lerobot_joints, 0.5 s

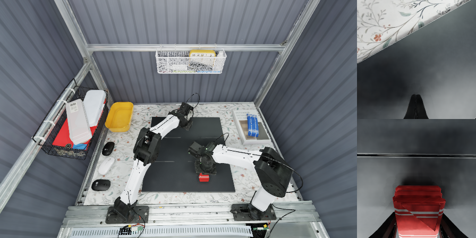R joints 49 99 61 -53 1 51, 188 -82 40, -1 -1 -100, -1 -100 1, 51. L joints -31 139 117 -37 -1 1, 510 -1 52, 45 -27 -85, -51 -86 0, 0. Camera -113 67 887, 63 -2 -78, -2 -100 1
{"right_j1.pos": 49.3, "right_j2.pos": 99.0, "right_j3.pos": 61.4, "right_j4.pos": -52.6, "right_j5.pos": 0.7, "right_j6.pos": 50.5, "right_grip.pos": 57, "left_j1.pos": -31.1, "left_j2.pos": 139.1, "left_j3.pos": 117.3, "left_j4.pos": -36.8, "left_j5.pos": -0.9, "left_j6.pos": 1.3, "left_grip.pos": 0}

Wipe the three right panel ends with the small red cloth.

{"right_j1.pos": 39.4, "right_j2.pos": 99.8, "right_j3.pos": 70.4, "right_j4.pos": -59.2, "right_j5.pos": 5.1, "right_j6.pos": 26.6, "right_grip.pos": 50, "left_j1.pos": -31.1, "left_j2.pos": 139.1, "left_j3.pos": 117.3, "left_j4.pos": -36.8, "left_j5.pos": -0.9, "left_j6.pos": 1.3, "left_grip.pos": 0}
